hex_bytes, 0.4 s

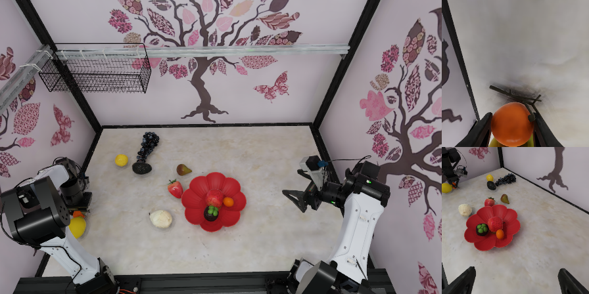R 224 613 367, -69 44 57, 64 2 77, 92. L -551 857 378, -20 97 -15, 97 21 9, 43. Camera 888, 0 77 64, 100 0 0

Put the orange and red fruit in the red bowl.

80080080080080080002A8017F980B7FC8097F7AE0
